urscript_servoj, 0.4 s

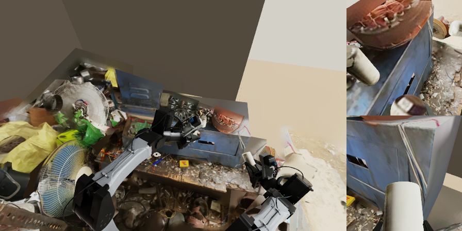R joints -56 62 30 -7 -72 -37, 262 -335 202, 92 33 -20, 33 -94 -2, 36. L joints -33 97 87 -23 33 31, 355 -111 288, 28 -84 -46, -96 -23 -17, 29. Camera -102 -25 902, 68 1 -73, -2 -100 -3
servoj([-0.9817, 1.0879, 0.5189, -0.1262, -1.2509, -0.6488]) # right
rq_move(156) # right
servoj([-0.5746, 1.6983, 1.5185, -0.4087, 0.5841, 0.5411]) # left
rq_move(174) # left

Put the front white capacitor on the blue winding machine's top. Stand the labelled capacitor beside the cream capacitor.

servoj([-0.9817, 1.0879, 0.5189, -0.1244, -1.2509, -0.6488]) # right
rq_move(255) # right
servoj([-0.4647, 1.6676, 1.4378, -0.0830, 0.7529, 0.2889]) # left
rq_move(255) # left
